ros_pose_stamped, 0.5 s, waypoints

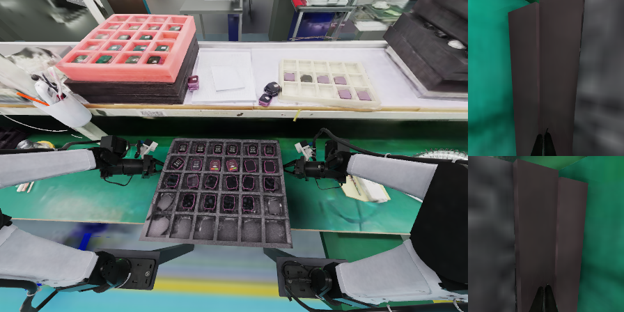R 348 -231 55, 26 79 -55, 1 -57 -82, 0. L 341 233 49, 25 -79 -56, 0 -58 81, 0. Camera 119 -53 567, 48 3 -88, 3 -100 -1
right_pose: {position: {x: 0.3485, y: -0.2307, z: 0.0548}, orientation: {x: -0.879, y: 0.057, z: -0.118, w: 0.459}}
right_gripper: {position: 0.0000}
left_pose: {position: {x: 0.3407, y: 0.2331, z: 0.0494}, orientation: {x: 0.882, y: 0.059, z: 0.112, w: 0.454}}
left_gripper: {position: 0.0000}

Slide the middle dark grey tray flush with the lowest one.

right_pose: {position: {x: 0.3363, y: -0.2098, z: 0.0699}, orientation: {x: -0.854, y: 0.050, z: -0.101, w: 0.508}}
left_pose: {position: {x: 0.3287, y: 0.2063, z: 0.0498}, orientation: {x: 0.865, y: 0.045, z: 0.079, w: 0.494}}
